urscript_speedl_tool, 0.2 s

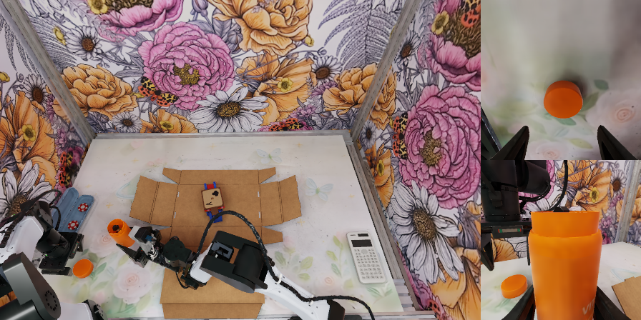R -345 793 352, -92 -15 36, 37 -1 93, 53. L -494 826 292, -1 100 -1, 4 1 100, 67. Camera 897, 0 77 63, 100 0 0

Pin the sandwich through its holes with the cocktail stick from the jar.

speedl(in_tool([0.000, 0.000, 0.000, 0.00, 0.00, 0.00]), a=5) # right
rq_move(222) # right
speedl(in_tool([-0.006, 0.011, -0.093, -0.11, 0.18, 0.66]), a=5) # left
rq_move(92) # left
